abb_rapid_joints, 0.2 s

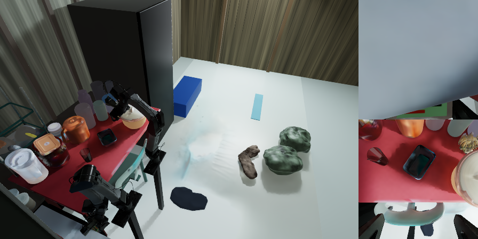R joints -13 76 99 -83 -6 -11, 275 -222 325, 51 -1 -86, 0 -100 1, 92. L joints 30 112 7 38 -16 -50, 154 321 -100, 18 42 -89, 98 -16 13, 81. Camera -483 551 1176, 28 -69 -66, -93 -37 0
T_ROB_R: MoveAbsJ [-12.6,75.7,99.0,-82.9,-5.9,-10.8], vmax, fine, tool0;
T_ROB_R: g_MoveTo 92.2;
T_ROB_L: MoveAbsJ [29.7,112.4,7.1,37.7,-15.7,-49.7], vmax, fine, tool0;
T_ROB_L: g_MoveTo 80.9;

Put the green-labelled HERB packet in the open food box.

T_ROB_R: MoveAbsJ [-16.7,73.9,97.8,-83.5,-5.7,-10.4], vmax, fine, tool0;
T_ROB_L: MoveAbsJ [25.6,109.1,6.1,34.7,-16.8,-53.4], vmax, fine, tool0;
T_ROB_L: g_MoveTo 75.2;
